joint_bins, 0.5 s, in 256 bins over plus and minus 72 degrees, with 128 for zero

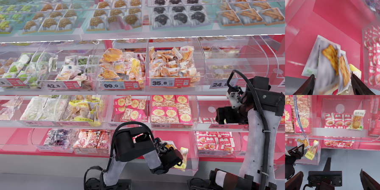R joints -22 62 91 -93 -10 -20, 185 -292 210, 46 0 -89, 0 -100 0, 92. L joints -71 115 36 26 -40 -81, 222 -58 -124, 77 -23 -60, 16 -83 53, 59. Camera -240 34 750, 74 5 -67, 2 -100 -6

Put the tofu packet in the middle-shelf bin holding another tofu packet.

128 128 128 128 128 128 255 128 128 137 104 127 131 232
